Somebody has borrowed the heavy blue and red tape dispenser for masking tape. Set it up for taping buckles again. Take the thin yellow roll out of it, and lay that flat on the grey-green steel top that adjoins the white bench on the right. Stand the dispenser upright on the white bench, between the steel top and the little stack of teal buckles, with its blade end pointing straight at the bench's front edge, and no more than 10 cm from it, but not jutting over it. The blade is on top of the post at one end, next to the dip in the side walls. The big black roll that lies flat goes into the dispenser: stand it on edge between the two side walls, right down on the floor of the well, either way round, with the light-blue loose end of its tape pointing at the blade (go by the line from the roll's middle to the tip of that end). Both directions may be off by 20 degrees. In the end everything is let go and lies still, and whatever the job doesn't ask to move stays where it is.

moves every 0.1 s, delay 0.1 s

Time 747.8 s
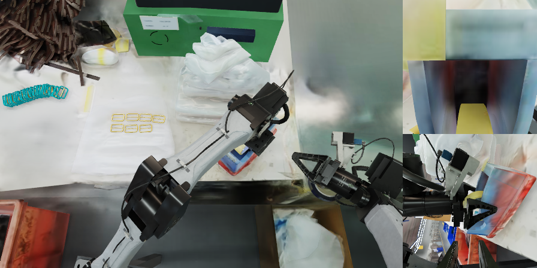C567 R557649295425522563537592511026 L537673321521595521572500431066

L494526494497500508490
L493525494497500508490
L494525494497500508490
L494525494497500508490
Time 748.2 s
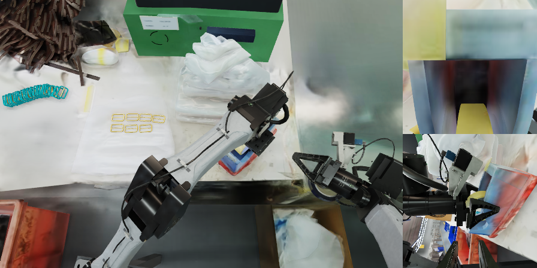C567 R557649295425521563536592513026 L537673321521595522572500431066

L494524494497500507490
L494523495497500506490
L493522495496500506490
L493521495496500505490
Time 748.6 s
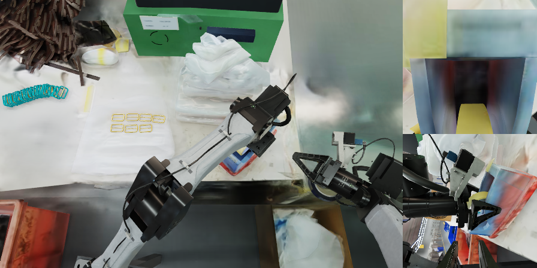C567 R557649295425521563536592513026 L538674321519595523572502430066

L493520494495500505490
L493520494495500505490
L493522494495500505490
L493525493494500506490
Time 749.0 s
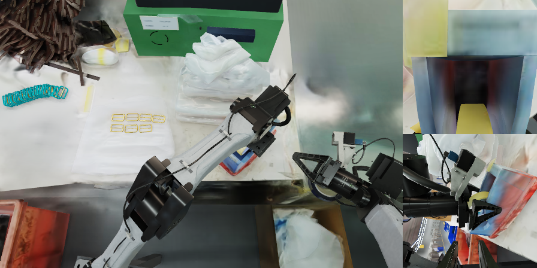C567 R557649295425521563536592513026 L538674321519595523572502431066

L492527493493501507490
L492528492493501507490
L492527492493501507490
L492527492493501507490
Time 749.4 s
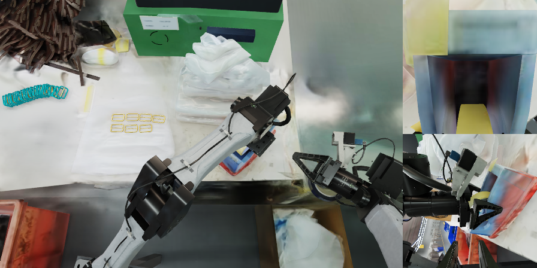C567 R557649295425521563536592513026 L538675321519596523573502431066

L492527492494501507490
L492527492494502506490
L492527491494502506490
L492527491494502506490
L492527491494501506490
L492526492494501506490
L493525492494501506490
L494525493495501505490
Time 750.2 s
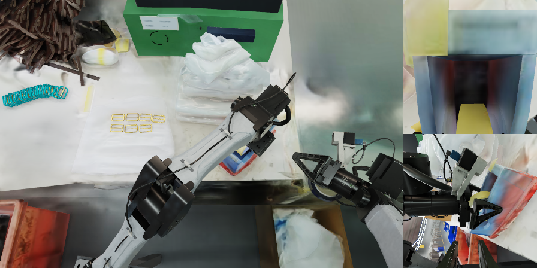C567 R557649295425521563536592513026 L538675321518596522573502431066

L494524493495501505490
L494524493495501505490
L497511497497501503527
L500499500499501501527
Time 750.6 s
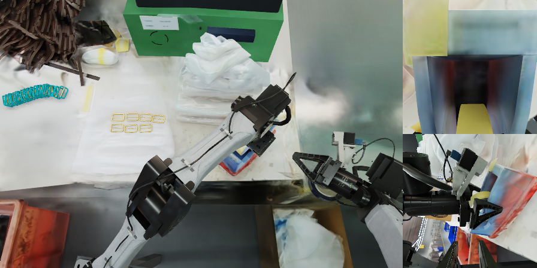C567 R557649295425521563536592513026 L537675321518596522573502431067

L501500500499501501522
L503501502
L502497501
L501492499501499498500
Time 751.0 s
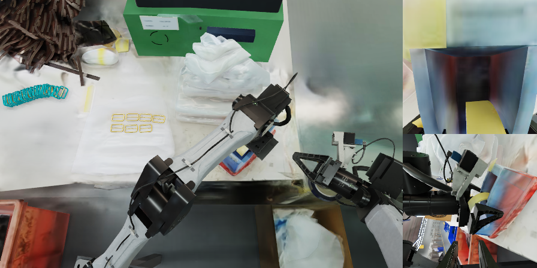C567 R557649295425521563536592513026 L536675320515597520571504430091

L499478497502499497500
L497465495503499496500
L491452492504498495500
L488439491507498493500
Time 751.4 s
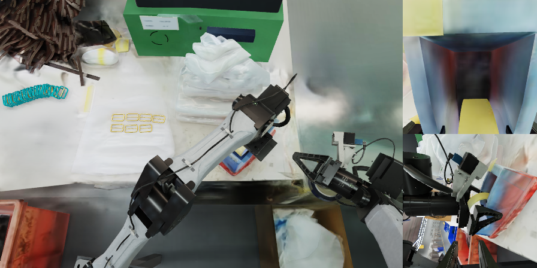C567 R557649295425521563536592513026 L535675319513597519571504430091

L487435492508497492500
L480438492508495492500
L472447491507494493500
L469454490506493494500
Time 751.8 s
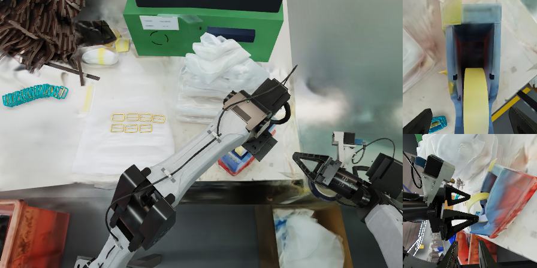C567 R557649295425521563536592513026 L531661315517596523571504430091

R499501500 L465455494506491494500
R498501501 L461455496506489494500
R497502501500500501500 L459457496506488494500
R497503500 L470465497506490495500
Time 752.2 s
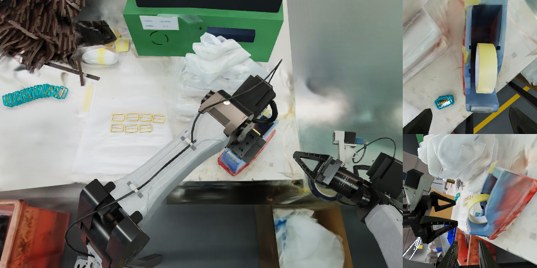C567 R558649296425520563537592514026 L521652312518595525575503434091

R493506500498499503500 L469468496506490496500
R490509500498499504500 L464470493505490496500
R487511500497499505500 L457467492505489496500
R486512496494499507500 L466468496505490496500
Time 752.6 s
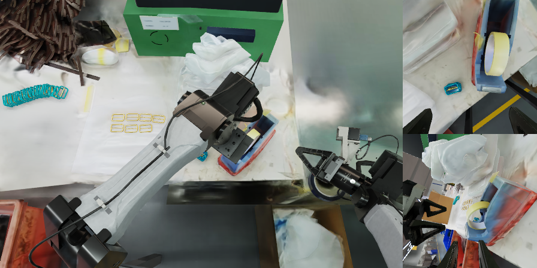C567 R559648299427518566539590519026 L512646311518594528579504439091

R483513496493498508500 L467469494506490496500
R483513498494498507500 L463473491505490497500
R481514499494498508500 L455472489505489497500
R483514497493498507500 L465474493505490497500
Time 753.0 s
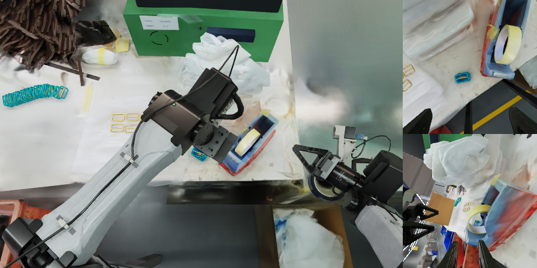C567 R557649301426514566538590522026 L502640309517593532583504444091

R483515497491498508500 L466474492506491496500
R483514499494499507500 L462477490505490497500
R482514500495499507500 L455476488504489497500
R484516498491499508500 L466477491505492497500
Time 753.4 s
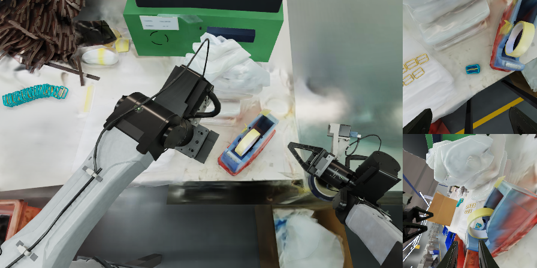C567 R554650303425509566535590527026 L489634308515592535588504453091

R485516499490499508500 L467477490505492497500
R485514500493500506500 L464480488504492497500
R483515502495500506500 L457478486504491497500
R485515499493500506500 L469480489505494497500
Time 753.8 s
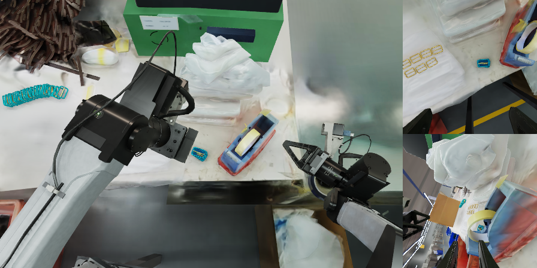C567 R552652305425507565531591527026 L480629307513592538591504459091

R487516499491500506500 L470480488505494497500
R487513500494500505500 L467481486504494497500
R486511502496500505500 L460479485504492497500
R488512500494500505500 L472481487505495496500
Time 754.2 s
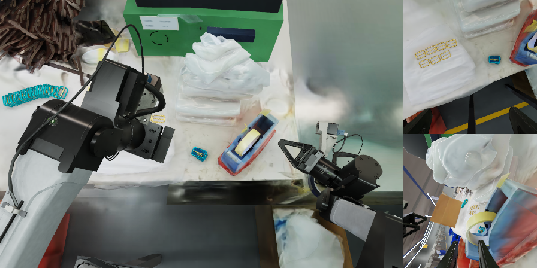C567 R550654306424504565528592527026 L468624305510591541594505466091

R490512498493500505500 L474481487505495496500
R491509498495500503500 L470480486505495496500
R490509498496500502500 L465478486505493496500
R490508498496500502500 L475478489507495496500
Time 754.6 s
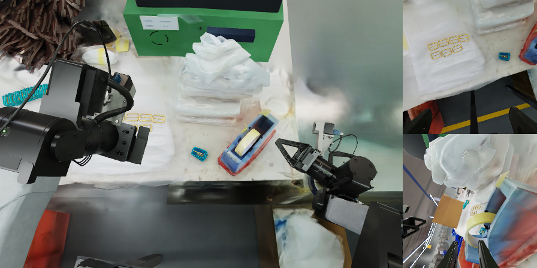C567 R549655307424503565525593525026 L457621303507591541596505473091

R492507498497500502500 L481476490508497496500
R493507497497500501500 L483476491508498496500
R493507497496500501500 L483475491508497497500
R493506497497500501500 L486475493508498497500
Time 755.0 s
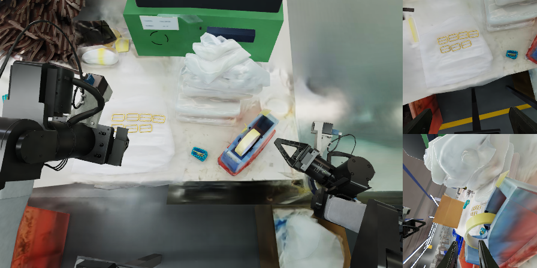C567 R548655307424503565524594525026 L449619301506591542598504478091

R494505497 L489477493508498497500
R496503498 L491478494508498497500
R498502499 L493480494508498497500
L494479494508498497500
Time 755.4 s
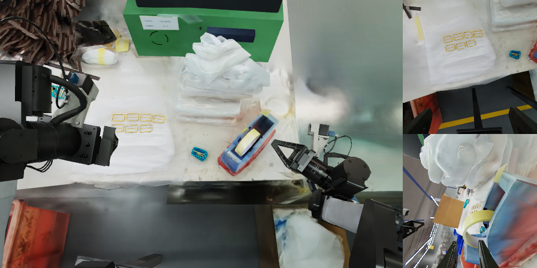C567 R547657307424503564524594523026 L444617300506590542598503481091

L494480493508498498500
L494479493508498498500
L496481494508499498500
L498481495508499498500
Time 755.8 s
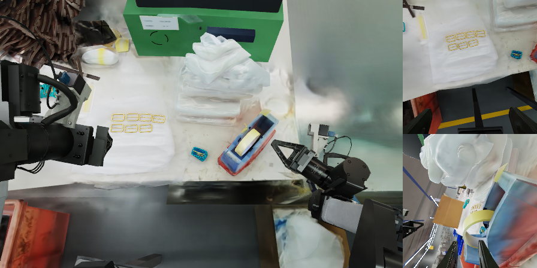C567 R547657307424503565524594523026 L442616299505590543598503482091

L500483495508499498500
L501483496507499498500
L501483496507499498500
L501483496507499498500
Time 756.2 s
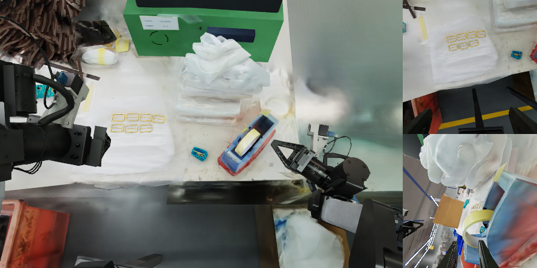C567 R547657307424503565524594523026 L441615299506590544598503482091

L500486496506499498500
L500491497504499499500
L501497500
hold
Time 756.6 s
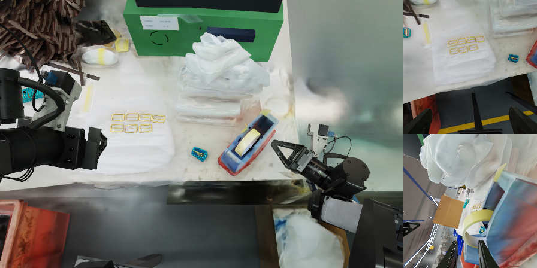C567 R547657307424503565524594523026 L441611298507587549598502482091

L500501502
L500501502
L500501502
hold
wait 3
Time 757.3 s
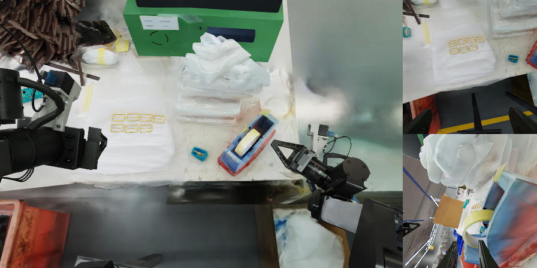C567 R547657307424503565524594523026 L441611298507587549599502483091

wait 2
R497500498
R493500496500501500500
R485500492500502501500
R479499489500504501500
R479499491500505501500
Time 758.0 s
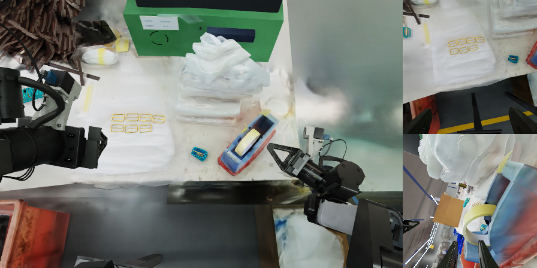C567 R543658304423503564523594523026 L441611298507587549599502483091

R481496495500505501500
R488492504502505500500
R492490508503505500500
R494489511503504500500
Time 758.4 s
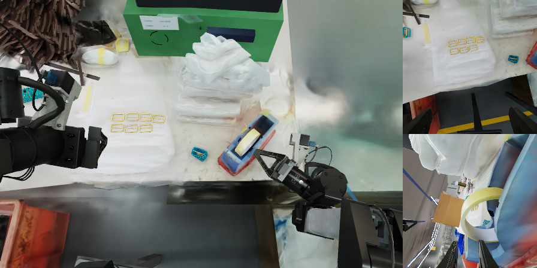C567 R535660302424504565522595520026 L441611298507587549599502483091

R494490512503504500500
R493491514503503500500
R492491517503503499500
R492491519503503499500
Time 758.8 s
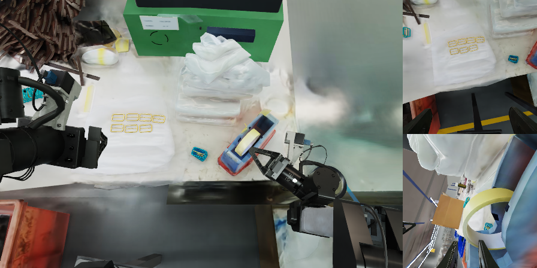C567 R531660303425504566523595520026 L441611298507587549599502483091

R492492520503503499500
R495492518503502500500
R498494517503502500500
R501494514502502500500
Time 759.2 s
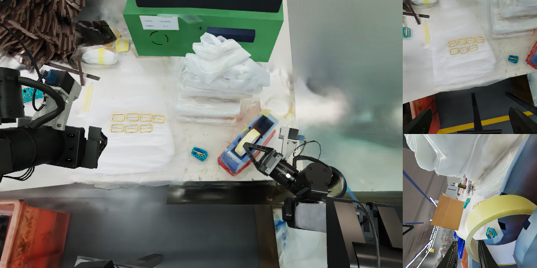C567 R528659306425504566523595521026 L441611298507587549599502483091

R501493511502502500500
R502492510503502500475
R502492509503502500475
R502493509502501500492
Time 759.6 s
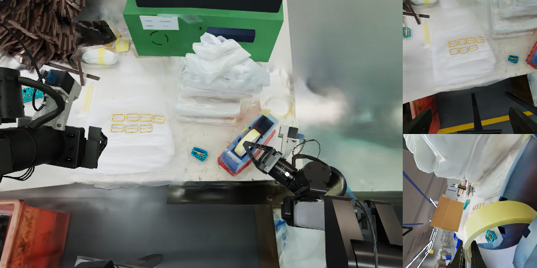C567 R528659307426503567524595522008 L441611298507587549599502483091

R501496506500500500494
R500495505501500500494
R500495503502500500494
R501491502
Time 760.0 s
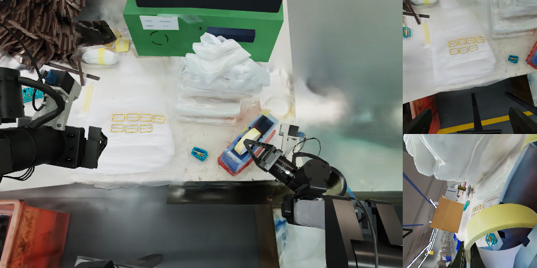C567 R528659309426503568523595521007 L441611298507587549599502483091

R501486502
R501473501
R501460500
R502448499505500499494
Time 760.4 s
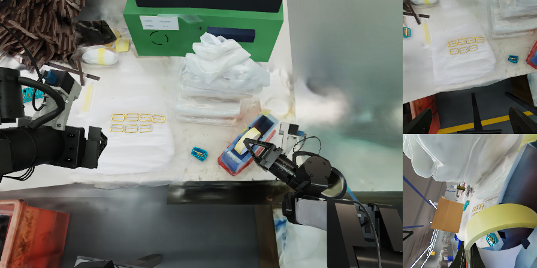C567 R528657309426506567523596517007 L441611298507587549599502483091

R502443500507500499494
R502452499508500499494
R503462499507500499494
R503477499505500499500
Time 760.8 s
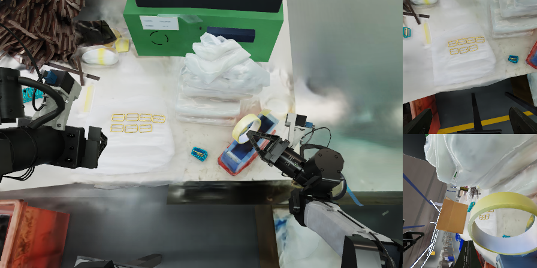C567 R528644309426505567523596518002 L441611298507587549599502483091

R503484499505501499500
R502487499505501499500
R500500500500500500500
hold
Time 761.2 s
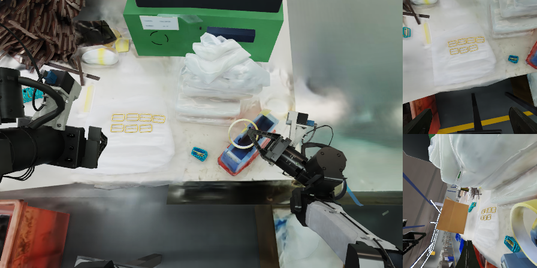C567 R528643309426505567523596518000 L441611298507587549599502483091

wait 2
R500499500499501499500
R499500501498503498500
R498497502497507494529
R498492503497510491529
R499485505498514487517
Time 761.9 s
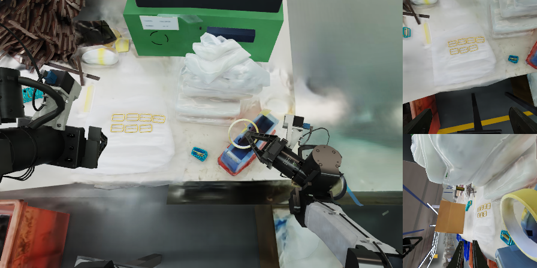C567 R527647308428514568524597506020 L441611298507587549599502483091

R500482508499517484500
R502483510499519483500
R504485512498520482500
R506487514497521482500
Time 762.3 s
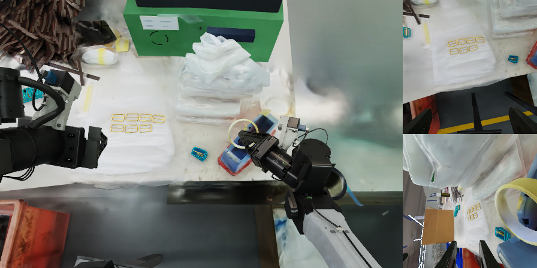C567 R523646308440532573537592490029 L441611298507587549599502483091

R507488514496521482500
R508487515496521483500
R508487515495521483500
R508487515495522483500
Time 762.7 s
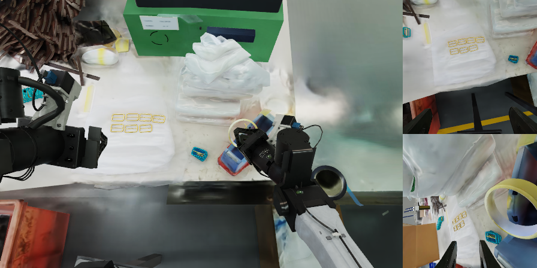C567 R520646310459552575550582471029 L441611298507587549599502483091

R508491515494523484500
R509498515492523484500
R509502513490523484500
R509501513491523485500
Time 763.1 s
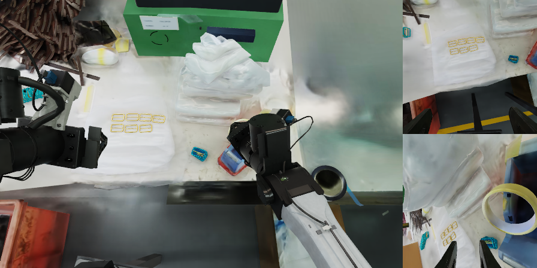C567 R518644313482566573556568452029 L441611298507587549599502483091

R508498514492523485500
R507500515492523485500
R506503515493523485500
R506505515494522486500
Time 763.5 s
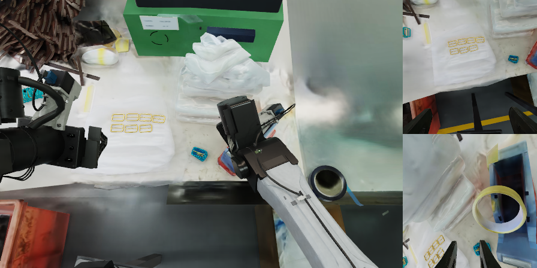C567 R516645316506578562556549433029 L441611298507587549599502483091

R506506513495520487500
R506504512497517489500
R505503511498515491500
R505503510499513492500
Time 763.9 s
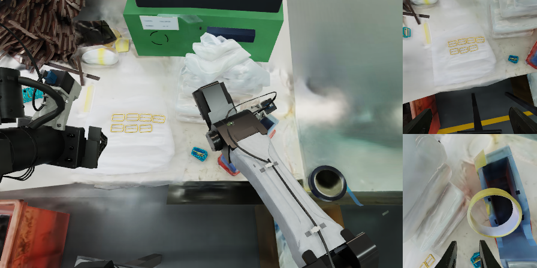C567 R515648320526583550549533420029 L441611298507587549599502483091

R504504509498512492500
R503504506499510493500
R502504506500508494500
R503503505500507494500
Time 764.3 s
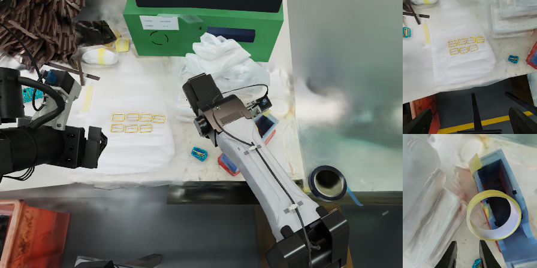C567 R515650322535583543543526414029 L441611298507587549599502483091

R504502504501506495500
R504502504501504496500
R504501502501503496500
R504500502501502497500
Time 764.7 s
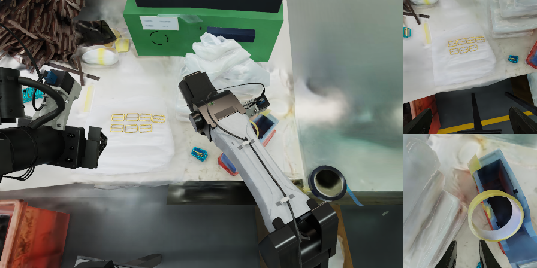C567 R515650323538583541540526412029 L441611298507587549599502483091

R504502501501501497500
R504502501500501496500
R504503499500501496500
R502503501
